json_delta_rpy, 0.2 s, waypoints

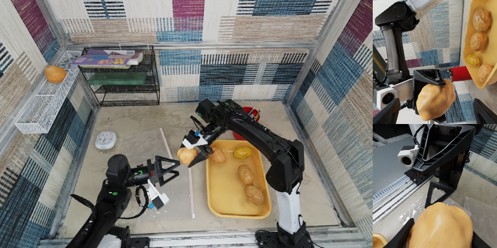R 234 60 251, -50 73 -47, 78 61 12, 58. L 192 98 252, 19 -98 -3, 13 5 -99, 93. Camera -133 73 885, 64 -3 -77, -4 -100 0

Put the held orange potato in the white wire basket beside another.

{"right": {"position": {"x": -0.1, "y": 0.1, "z": 0.3}, "rotation": {"roll": 0.1, "pitch": 0.1, "yaw": 0.0}, "grip": 0.31}, "left": {"position": {"x": 2.9, "y": -1.8, "z": -1.4}, "rotation": {"roll": 0.1, "pitch": 0.8, "yaw": 0.1}, "grip": 1.00}}
